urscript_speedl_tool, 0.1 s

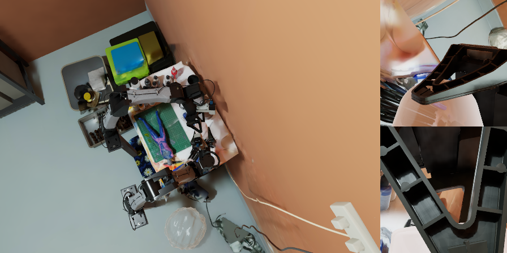R 62 1287 336, -9 3 100, 94 -33 9, 66. L 57 1267 354, 48 59 -66, -19 -66 -73, 88. Camera 1450, 0 96 27, 100 0 0

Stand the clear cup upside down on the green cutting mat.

speedl(in_tool([0.000, 0.000, 0.000, 0.00, 0.00, 0.00]), a=5) # right
rq_move(80) # right
speedl(in_tool([0.001, -0.002, 0.029, 0.00, 0.02, 0.02]), a=5) # left
rq_move(13) # left
